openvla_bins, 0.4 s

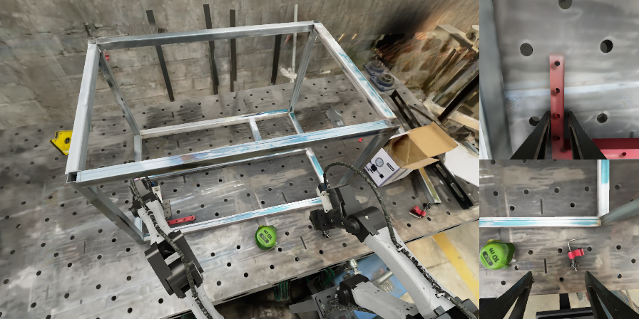R 287 200 851, -12 18 98, 98 -17 15, 73. L -314 213 975, -9 29 95, 97 -18 15, 28. Camera 954, 3 -55 -83

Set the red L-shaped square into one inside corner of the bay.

128 128 128 128 128 128 202 129 121 116 127 128 128 76
